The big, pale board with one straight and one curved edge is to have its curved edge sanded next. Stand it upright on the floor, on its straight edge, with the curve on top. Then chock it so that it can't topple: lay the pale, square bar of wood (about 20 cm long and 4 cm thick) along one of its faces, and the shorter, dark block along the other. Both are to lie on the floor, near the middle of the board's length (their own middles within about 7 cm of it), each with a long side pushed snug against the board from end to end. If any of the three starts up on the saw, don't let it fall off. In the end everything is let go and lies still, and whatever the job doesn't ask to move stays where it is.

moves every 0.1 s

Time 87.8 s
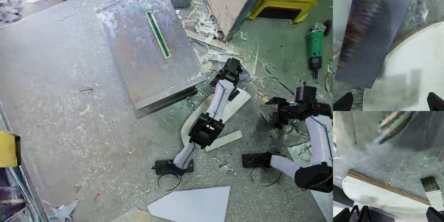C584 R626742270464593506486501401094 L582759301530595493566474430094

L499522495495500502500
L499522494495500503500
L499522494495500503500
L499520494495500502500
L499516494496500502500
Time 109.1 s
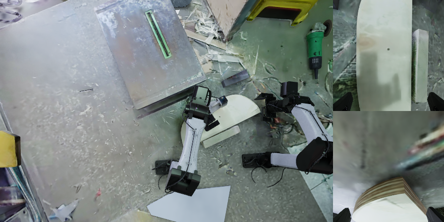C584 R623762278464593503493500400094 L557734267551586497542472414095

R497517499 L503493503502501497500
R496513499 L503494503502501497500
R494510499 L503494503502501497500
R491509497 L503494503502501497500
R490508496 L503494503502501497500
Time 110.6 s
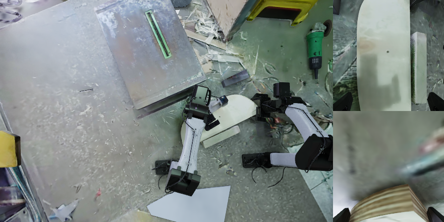C584 R619767278465594503492500400095 L558733268554584498541472413095

R494506498
R494506498
R495505498
R495504498
R495504498
R495504498
R495504498
R495504498
R495504498
R495505498
R495504498
R495504498
R495505498
R495504498
R495504498
R495505498
R495505498
R496501499502501502490
R496498499504501503490
R496496499507501504490
R496493499510500505490
R495490499513499507480
R494486499515498508482
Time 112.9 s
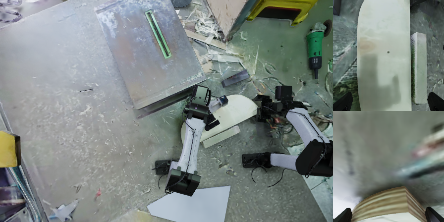C584 R620766278465593511489508401090 L558733268554584498541472413095

R493484499517497509483
R493481500518496509484
R492480502519495510486
R491480505521495511493
R492483506521496511500
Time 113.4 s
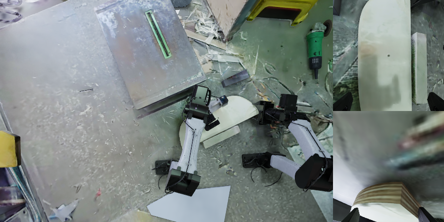C584 R619763275458587525490523403072 L558733268554584498541472413095

R495486506521497511500
R497487507520498510500
R498487506520498509500
R499486506520498508500
R499486505521497508500
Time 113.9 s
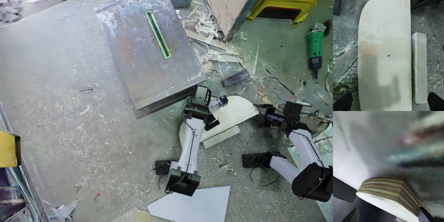C584 R619762274449576540486538409072 L558733268554584498541472413095

R500486505521497508500
R500487504521497507500
R500487504520497507500
R500487504519497506500
R500487504518498505500
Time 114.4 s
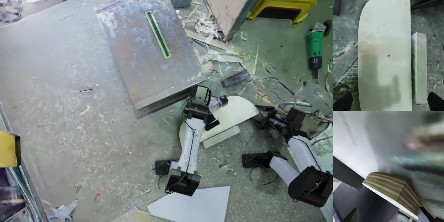C584 R619760274443564551482552416072 L558733268554584498541472413095

R500488504517498504500
R500488503515498503500
R501489504513498503500
R501490504511498501500
R501490505510498500500
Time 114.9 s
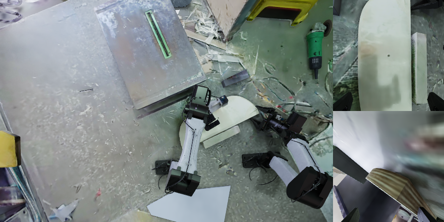C584 R619760273440557556480558421072 L558733268554584498541472413095

R500491505508498500500
R500491504508498500500
R501491505508499500500
R501491505508499500500
R501491505508499500500
R500491505507499500500
R501491505507499500500
R501491505507499500500
R501491505507499500500
R501491505507499500500
R501491505507499500500
R502492506501499498511 L511506505499501503500
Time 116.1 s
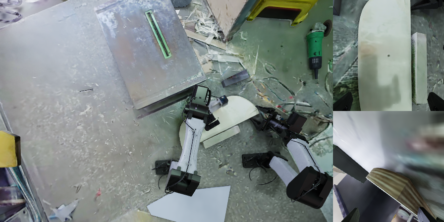C584 R619760273440556557481558421075 L558733268554584499541473413095

R503493507495498496511 L521512511498502506500
R505494509490499494518 L529519516497503509500
R505499507485499493512 L531528517496502512500
R505505501482500493506 L528531517495501514500
R505510497480500493500 L526529517496500514500
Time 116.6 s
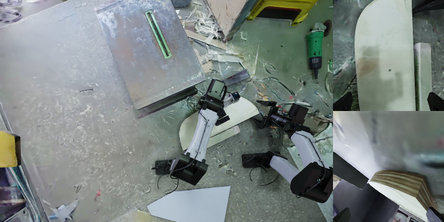C584 R620758277442567546486547413094 L570737273547588494536474410095

R505511495480501492500 L525528518497500514500
R504512493479501492500 L523530516496500514500
R504510494479501492500 L516534514496500513500
R504510495479501492500 L509537510496499512500
R504509497479502492500 L499541506496499510500
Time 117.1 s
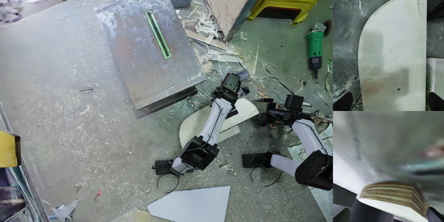C584 R620762277448581526492526404094 L579745280537592491537476410095

R503508496478502492500 L495541506497499508500
R503508496478502492500 L494541504498499506500
R503507495479502493500 L492541501498499506500
R503505494483503494500 L492536498497499506500
R502503494489503496500 L492532499498500505500
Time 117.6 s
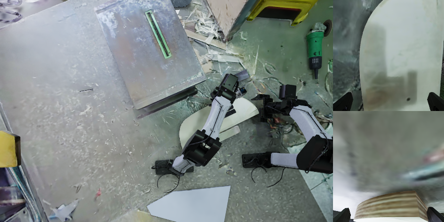C584 R620766278454589507493505400094 L579754281535593491537477410095

R501502494494502498500 L492530498498500504500
R501502494496502499500 L491531497498500505500
R501502495497502499500 L492528496497500505500
R500502496497502499500 L493526496497500505500
R499503496497501499500 L492527495497500505500
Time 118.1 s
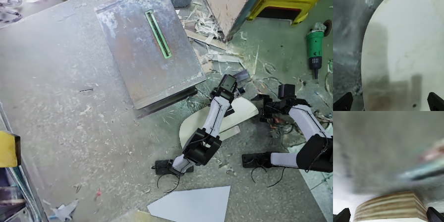C584 R620766278455589506493503400094 L579757282535593492538478410095

R499503496 L491528494497500505500
R499504496 L490529494496500505500
R500503497 L491526495497500505500
R501503497 L492523495497500505500
R501502497 L492521494497500505500
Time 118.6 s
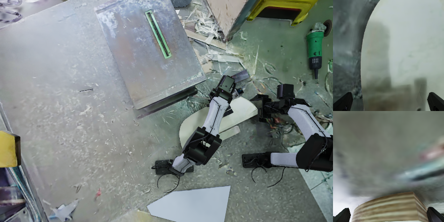C584 R619767278456589505493502400094 L578760282536593492538478410095

R501502497 L492520494496500505500
R501502497 L492520493496500505500
R501502497 L492519493496500505500
R501502497 L492519493496500505500
R501502497 L492519493496500505500
R501502497 L492519493496500505500
R501502497 L492519493496500505500
R501502497 L493517494496500505500
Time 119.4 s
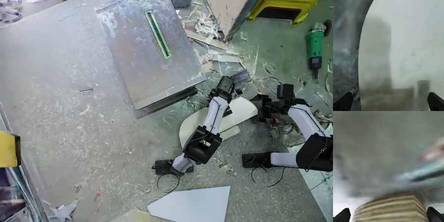C584 R619767278456590505492501400094 L577763281534594490538477411095

R501501497 L495511496498500504500
R501501497 L497504498
L498501499
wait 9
R496500499 L500500496
R493500500 L501500494
R491500501 L502500492
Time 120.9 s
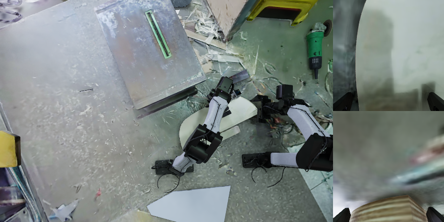C584 R619767277456590503492500400094 L576765281532594490539477411095

R489499502 L502500492
R491499503 L502500490498500500500
R492498502501500502500 L502500489496500500500
R491497502501500503500 L503500487495500500500
R489497502502499504500 L503500485494500500500
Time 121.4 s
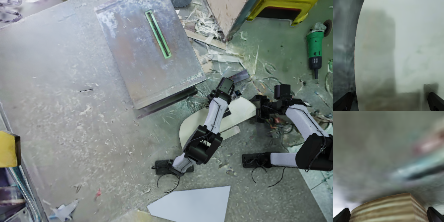C584 R617768277457590503492499400094 L576765280531595492538479410095

R489496502502499504495 L504500483494501499500
R488496502502499505495 L505500481492501499500
R488496502502499505495 L505500480492501499500
R488496502502499505506 L505500479491501498500
R488495503502499505500 L505499480491501498500
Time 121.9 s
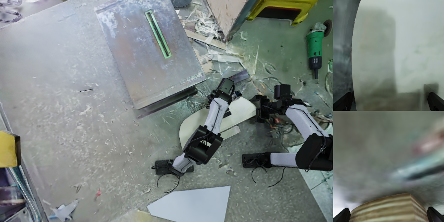C584 R617768277457590503492499400094 L577765280531595491538479410095

R487494504502499506500 L506498481492500498500
R487492505503499506500 L506497482492500497500
R486491506504499507500 L507496483493500497500
R485489506505499507500 L507494484493500496500
R485487507506499508500 L507491484494500496500
R485486507508499508500 L507488484494500496500
R485484507509499509500 L506486484494500496500
R486482507510498509500 L506483486494500495500
R486481507511498509500 L506480488495500495500
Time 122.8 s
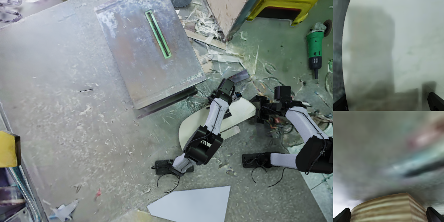C584 R617767276456590506490502401092 L577765278531595489537477410095

R486479508513497509500 L506475488496499494500
R487477509514497510506 L507471488496499494500
R487475511516497510500 L507468489497499493500
R488475511517497510500 L508466490497499492500
R489474513518497509506 L509465490497499492500
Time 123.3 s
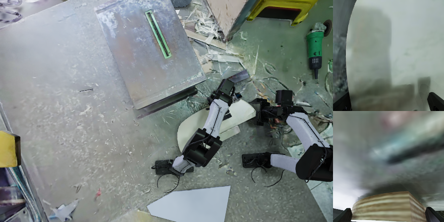C584 R615765274453587512490508401090 L575761276530595488538476410095

R490474514518497509500 L509464491497499491500
R491474515519497509500 L510464491497499491500
R493476515518497508506 L510463489497499491500
R496481513517498506500 L510465492498499492500
R499485510515498505506 L510467494499499492500
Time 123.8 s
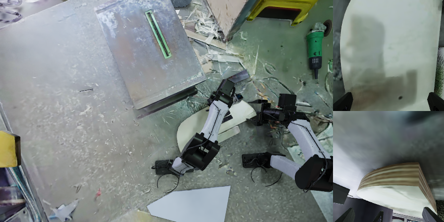C584 R612759275445580523491522403083 L575755273533593485537472411095

R501488508515499504506 L510469495500498492500
R502488508515499504500 L510469495500498492500
R502488509516499504506 L510469495500498492500
R502487509517498504500 L511469494500498492500
R502487509517498504506 L511469494501498492500
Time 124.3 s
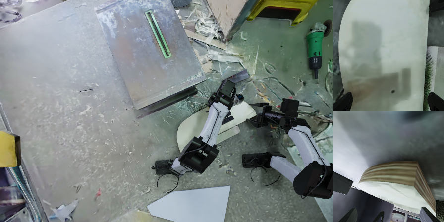C584 R612758274441574531489531406077 L575751271535592485538471412095

R502486509518498504500 L512468494501498492500
R503485510519498505500 L512467493501498492500
R503485509519498505500 L512468492501499492500
R503485509519498504500 L512469492501499492500
R503485509520497504500 L512468492501498492500
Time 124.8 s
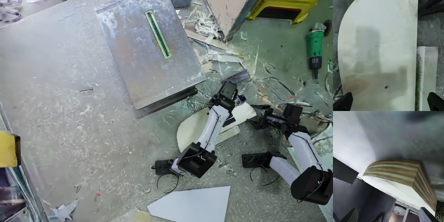C584 R613757273436565541486542410076 L576746269537592486538471412095

R503485509520497504500 L512469492501498492500
R504485509519497504500 L512470492501498492500
R502486509517497502500 L512474494501499492500
R502486509516498502500 L511475494501499492500
R502486508516498501500 L511476493500499492500
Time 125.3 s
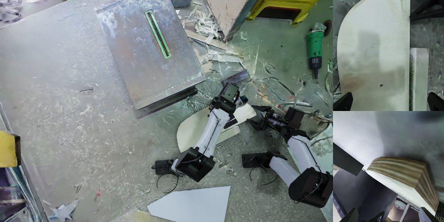C584 R613756272432556547484551416076 L577742268539591488538472412095

R504487508515498501500 L511477493500499493500
R504487508515498501500 L511477492500499493500
R504487508514498501500 L510477492501499493500
R503488506513498501500 L510477493501499493500
R503488507513498500500 L509478493501499493500
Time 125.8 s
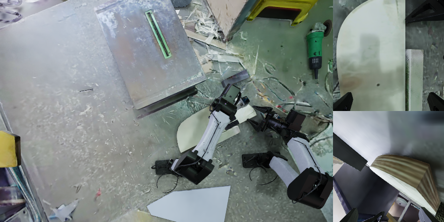C584 R613755272430550551482556419076 L578739267541591489539472412095

R503489507512499499500 L509482493500499494500
R503489508511499499500 L508484494499499494500
R503489508510499498500 L508485494499500494500
R503489508509499498500 L508485495499500494500
R503490508508499498500 L507485495499500494500
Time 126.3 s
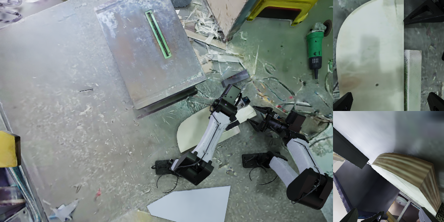C584 R613755272430548552482559421076 L578738266541590490539472412095

R503491507508499498500 L507485495499500494500
R503491507508499498500 L507485495500500494500
R503491507508499498500 L507485496500500494500
R503491507508499499500 L507485496500500494500
R503491507508499499500 L507486496500500494500
R503491507508499498500 L507486496500500494500
R503492507507499498500 L507485496500500494500
R504492507507499498500 L507485496500499494500
R504492507507499498500 L507485496500499494500
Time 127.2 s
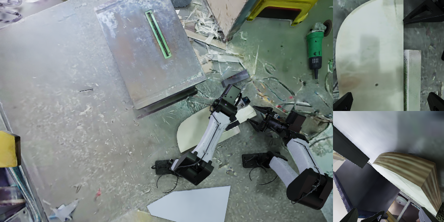C584 R613755272430548552482559422076 L578738266541590489539472412095

R503492507507500498500 L507485496500500494500
R503492507507500498500 L507486496500500494500
R506492506501500496514 L506493502500500496500
R509491506494500493509 L504500508500500498500
R512494506489500490513 L503506513500501499500
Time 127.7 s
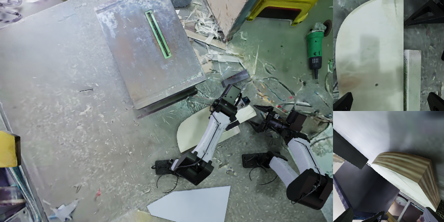C584 R614754273431551550483556419088 L578739266541591489539471412095

R514499506486500488508 L503512518500502501500
R511509499483500488505 L502514523501502501500
R510514494481500487500 L502512526503502501500
R509514496482500487500 L502511526503502500500
R508513500482500487500 L502511526504502500500
